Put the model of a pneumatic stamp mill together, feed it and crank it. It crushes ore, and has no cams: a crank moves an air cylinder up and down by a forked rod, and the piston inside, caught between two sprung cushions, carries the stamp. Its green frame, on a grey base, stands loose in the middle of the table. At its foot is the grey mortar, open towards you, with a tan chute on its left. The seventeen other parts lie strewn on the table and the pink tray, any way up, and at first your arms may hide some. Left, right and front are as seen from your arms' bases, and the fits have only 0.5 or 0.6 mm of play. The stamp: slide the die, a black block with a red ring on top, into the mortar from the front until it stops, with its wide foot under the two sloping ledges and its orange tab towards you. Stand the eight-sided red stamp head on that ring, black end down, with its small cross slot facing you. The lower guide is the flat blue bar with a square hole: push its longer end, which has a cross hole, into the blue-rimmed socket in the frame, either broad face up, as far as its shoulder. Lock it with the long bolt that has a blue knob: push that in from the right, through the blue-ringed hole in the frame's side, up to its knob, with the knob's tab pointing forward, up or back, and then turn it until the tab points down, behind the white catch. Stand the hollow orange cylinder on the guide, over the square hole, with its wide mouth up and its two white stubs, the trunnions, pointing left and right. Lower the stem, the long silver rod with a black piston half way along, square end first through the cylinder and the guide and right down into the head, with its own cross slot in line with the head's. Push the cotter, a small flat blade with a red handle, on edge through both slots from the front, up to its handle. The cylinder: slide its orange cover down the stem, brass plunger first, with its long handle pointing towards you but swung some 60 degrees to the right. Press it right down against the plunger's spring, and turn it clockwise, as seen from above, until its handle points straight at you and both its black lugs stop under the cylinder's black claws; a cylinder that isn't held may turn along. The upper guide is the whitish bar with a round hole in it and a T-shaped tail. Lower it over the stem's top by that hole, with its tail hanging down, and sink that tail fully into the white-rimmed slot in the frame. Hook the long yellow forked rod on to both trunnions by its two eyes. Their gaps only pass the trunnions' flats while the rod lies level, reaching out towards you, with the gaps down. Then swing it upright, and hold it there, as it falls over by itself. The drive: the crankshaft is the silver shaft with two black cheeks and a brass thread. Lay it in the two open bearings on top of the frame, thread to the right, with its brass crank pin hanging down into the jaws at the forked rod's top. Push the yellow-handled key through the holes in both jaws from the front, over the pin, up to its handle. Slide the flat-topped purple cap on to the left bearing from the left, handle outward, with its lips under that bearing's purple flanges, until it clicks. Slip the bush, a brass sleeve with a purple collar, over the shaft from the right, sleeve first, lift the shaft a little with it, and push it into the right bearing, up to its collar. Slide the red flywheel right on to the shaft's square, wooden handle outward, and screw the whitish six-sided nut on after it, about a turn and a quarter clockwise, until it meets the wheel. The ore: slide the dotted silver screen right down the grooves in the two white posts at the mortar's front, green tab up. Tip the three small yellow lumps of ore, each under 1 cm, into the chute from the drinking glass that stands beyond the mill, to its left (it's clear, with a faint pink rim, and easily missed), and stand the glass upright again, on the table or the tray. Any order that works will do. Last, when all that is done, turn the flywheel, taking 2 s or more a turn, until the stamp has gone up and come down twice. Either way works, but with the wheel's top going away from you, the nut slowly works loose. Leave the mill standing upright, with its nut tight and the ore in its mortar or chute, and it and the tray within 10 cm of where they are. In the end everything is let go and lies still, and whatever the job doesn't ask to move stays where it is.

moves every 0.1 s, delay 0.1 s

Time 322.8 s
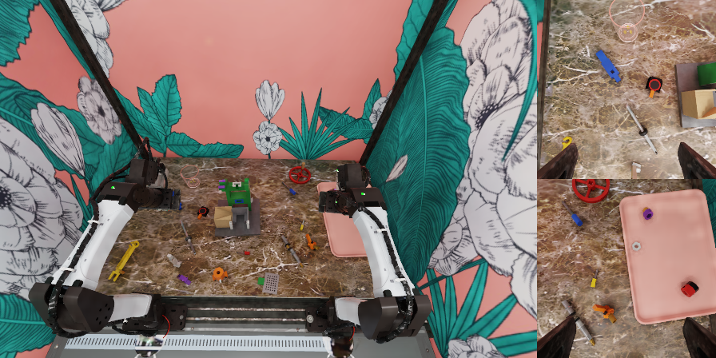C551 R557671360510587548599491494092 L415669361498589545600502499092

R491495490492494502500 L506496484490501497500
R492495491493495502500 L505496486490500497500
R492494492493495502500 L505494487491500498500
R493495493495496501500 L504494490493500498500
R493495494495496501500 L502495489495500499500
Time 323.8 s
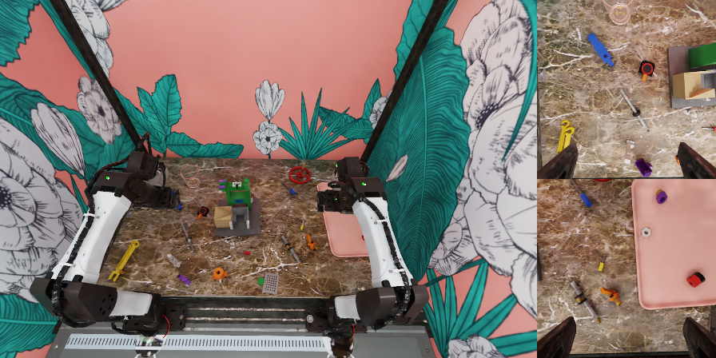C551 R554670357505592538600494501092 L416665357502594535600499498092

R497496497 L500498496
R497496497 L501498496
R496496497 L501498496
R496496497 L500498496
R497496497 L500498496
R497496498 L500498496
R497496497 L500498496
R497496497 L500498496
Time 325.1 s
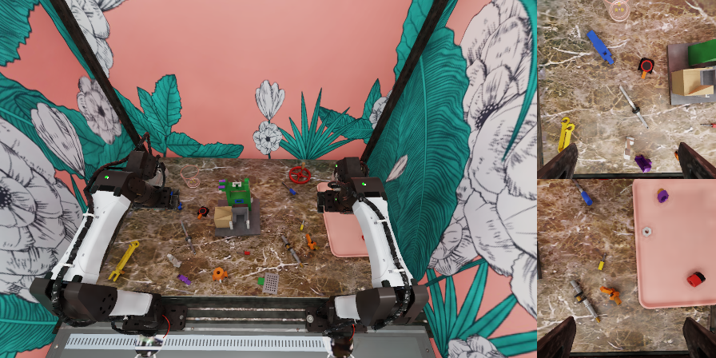C551 R554670357505592538600494502092 L417665356502594533600499497092

R497496498
R497496498
R497496498
R497496498
R498496499
R499497499
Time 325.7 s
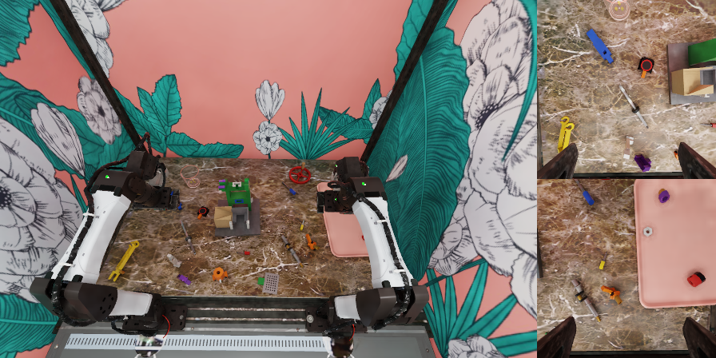C551 R553670356504592538600494503092 L417665356502594533600498498092

hold
hold
hold
hold
hold
L501507503502502500460
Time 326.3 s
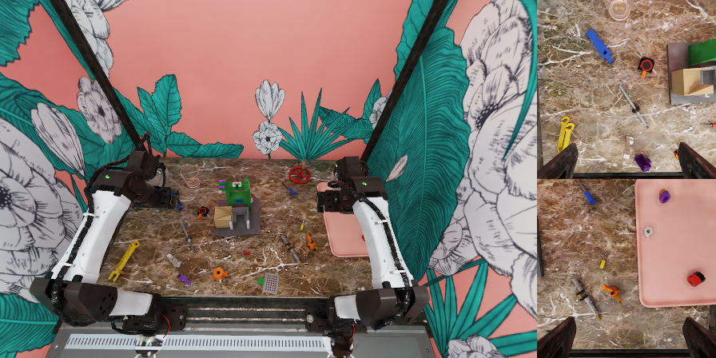C551 R553669356504593538600494503092 L417665356502594533600499498092

L502513505505504500460
L506527508506507500460
L509535510507510499477
L511530513508510499486
L513530517509511498500
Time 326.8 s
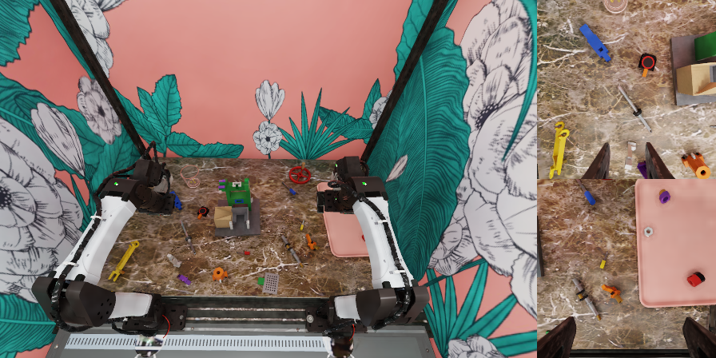C551 R553669356504593538600494503092 L418675356502595533600500494032

L515530519511512497500
L516534518511513496500
L516535518509512496500
L516534519508512497500
L516536519507512497500
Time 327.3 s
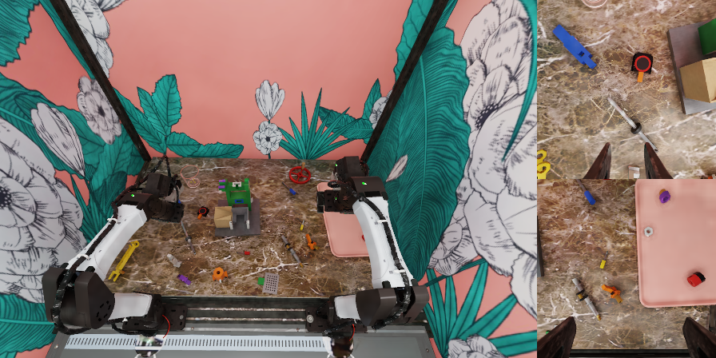C551 R553669356504593538600494503092 L420689359506593535599500484031

L513532515505510497500
L513535514505510497500
L514534515507511497500
L514534513507511497500
L513531512506510497500
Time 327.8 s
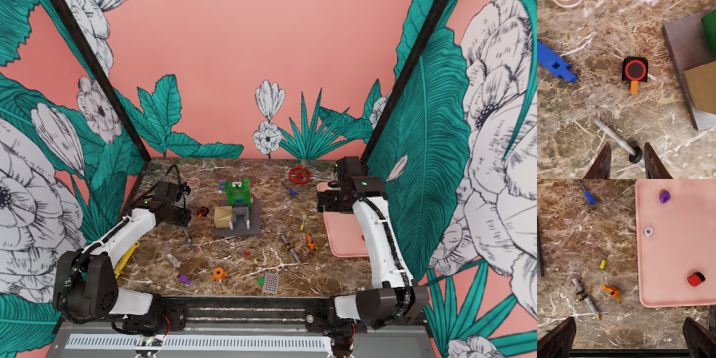C551 R553669356504593538600494503092 L424704363511592537596499473031

L512524514507508497500
L511517513507507497500
L508516511505504497500
L506514509504502498500
L505513508503501498500
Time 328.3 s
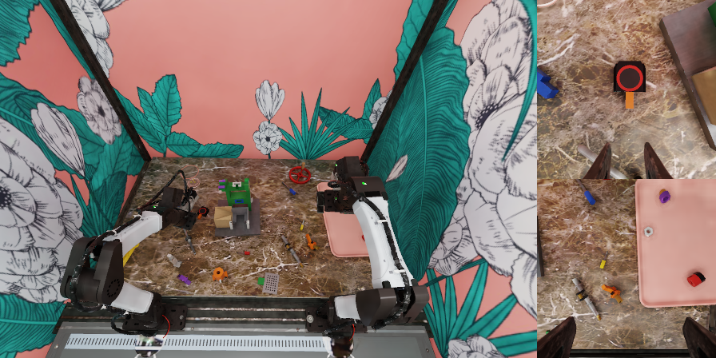C551 R553669356504593538600494503092 L426713367514591540595500468031

L504513505
L504505506502501498500
L504498506503502498500
L504497505503501498500
L504496505503501498500
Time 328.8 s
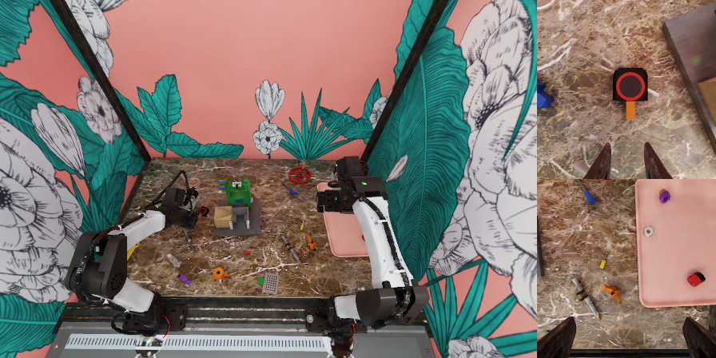C551 R553669356504593538600494503092 L427715369514590541595500468031

L504496505503501498500
L504496504503501498500
L503496505503501498500
L503496505503501498500
L503496505503501498500
L503496505503501498500
L503496505503501498500
L503497504503501498500
L503497503502501498500
L502498501
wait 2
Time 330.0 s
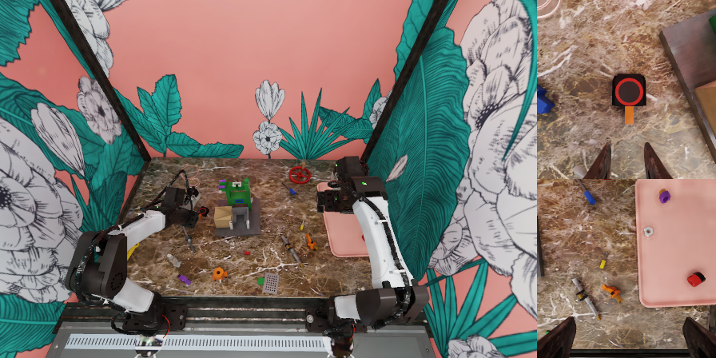C551 R553669356504593538600494503092 L427715370515589543595500467031

hold
L502503502
L503507505
L504513508
L504517508
L504513506
L504510506
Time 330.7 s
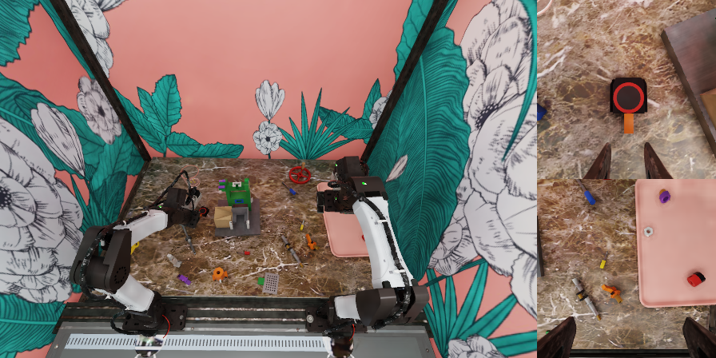C551 R553669356504593538600494503092 L428718372516589542594499467031

L504508506
L504510506
L503511505
L503510505
L503509505
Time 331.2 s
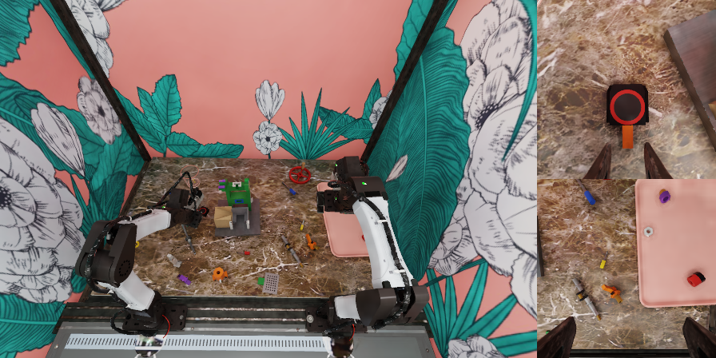C551 R553669356504593538600494503092 L429721373516589543594499467031

L502506504
L502504503
L501502502
L501502501
L501503501
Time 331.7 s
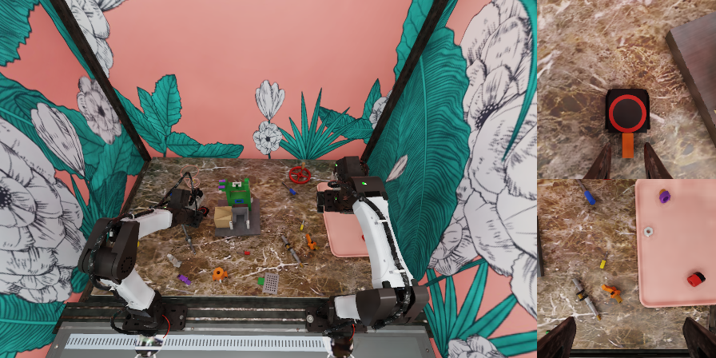C551 R553669356504593538600494503092 L429723374516589543594499467031

L501503501
L501503500
L501502500
L501502500
L501502500
L501502500
L501502500
L501502500
L501502500
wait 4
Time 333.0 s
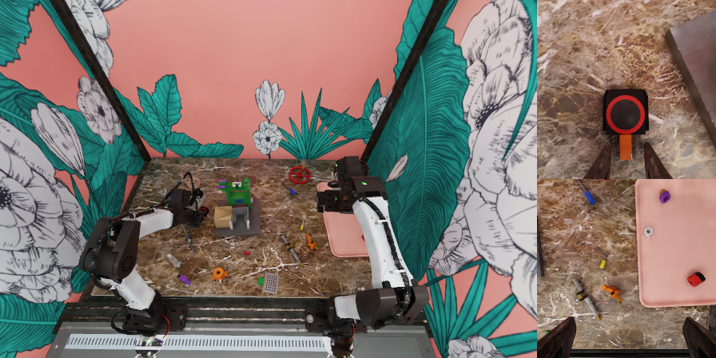C551 R553669356504593538600494503092 L430723374516589543594499467031

L499500501500501501469
L499500500500501501469
L499501500500501501488
L499501499500500500492
L499501499500501500492
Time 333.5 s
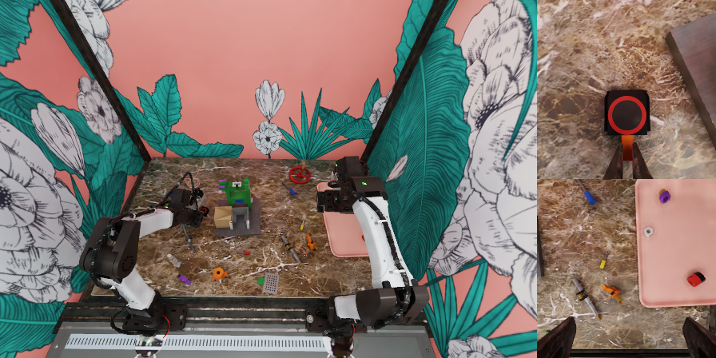C551 R553669356504593538600494503092 L430723375516589543594499467010

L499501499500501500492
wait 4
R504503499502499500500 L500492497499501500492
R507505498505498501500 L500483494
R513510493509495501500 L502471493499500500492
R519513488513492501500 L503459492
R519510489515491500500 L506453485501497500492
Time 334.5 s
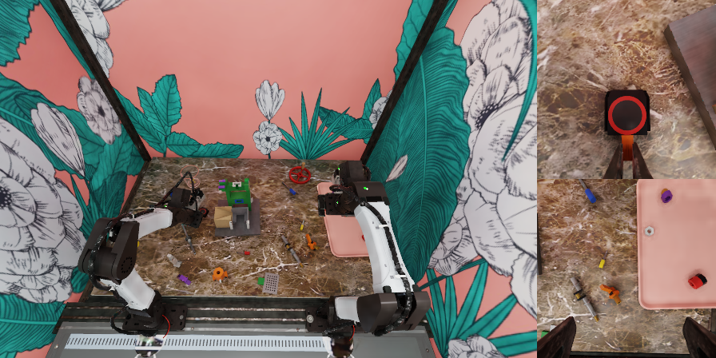C551 R555672354502592540600495506092 L430721373516590540594498466010

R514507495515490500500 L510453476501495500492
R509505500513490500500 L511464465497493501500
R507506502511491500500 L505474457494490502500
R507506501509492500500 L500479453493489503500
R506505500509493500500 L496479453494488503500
